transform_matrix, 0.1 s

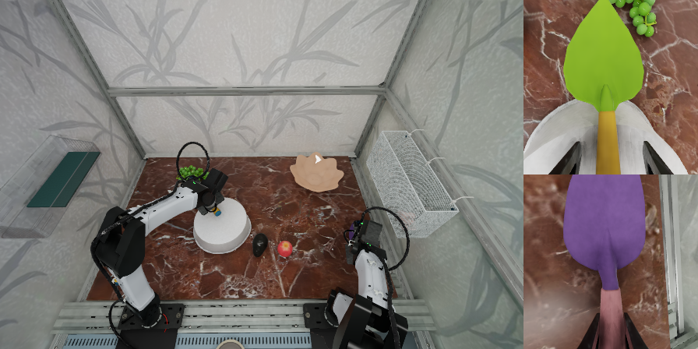R 186 -431 49, 30 -35 -89, -13 -94 33, 21. L 387 149 107, 49 16 -86, 60 -77 20, 54. Camera -126 -63 886, 64 0 -76, 0 -100 0
right matrix: 0.947 -0.130 0.295 0.186 -0.018 -0.935 -0.354 -0.431 0.322 0.330 -0.887 0.049; gripper: 0.021
left matrix: 0.628 0.605 0.490 0.387 0.618 -0.770 0.157 0.149 0.472 0.204 -0.857 0.107; gripper: 0.054

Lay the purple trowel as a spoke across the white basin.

right matrix: 0.920 0.086 0.382 0.199 0.201 -0.940 -0.275 -0.404 0.335 0.330 -0.883 0.082; gripper: 0.009
left matrix: 0.637 0.606 0.477 0.385 0.616 -0.772 0.157 0.149 0.463 0.194 -0.865 0.105; gripper: 0.055
